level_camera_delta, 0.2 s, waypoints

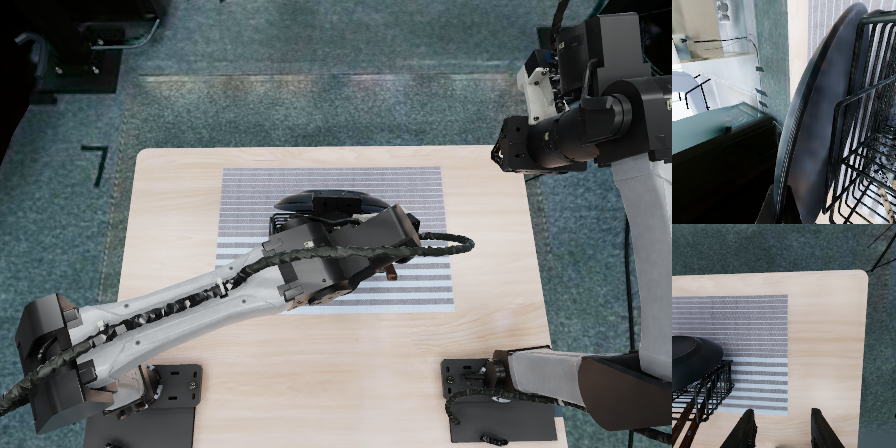R 249 537 273, -10 94 31, 99 10 3, 36. L 7 614 233, 0 67 74, -4 74 -67, 4. Camera 814, 1 95 30, 100 -1 0

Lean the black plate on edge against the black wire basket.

R496500499499498501501 L503506501500498499496
